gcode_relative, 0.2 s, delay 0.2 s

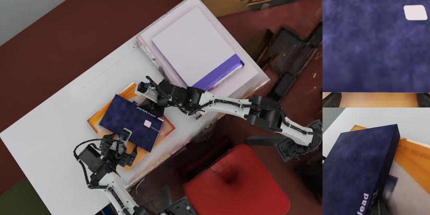R 431 185 49, 26 81 -53, 69 -54 -48, 0. L 345 310 56, 33 -54 -77, -85 -53 0, 94. Camera 275 182 1283, 9 -5 -99, -49 -87 0

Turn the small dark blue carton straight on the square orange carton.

T1 G91 G1 X-7.4 Y-1.0 Z-1.3 A-2.1 B1.2 C-5.7 S0.0
T2 G91 G1 X6.5 Y5.5 Z-0.3 A-0.9 B0.6 C-5.8 S93.7
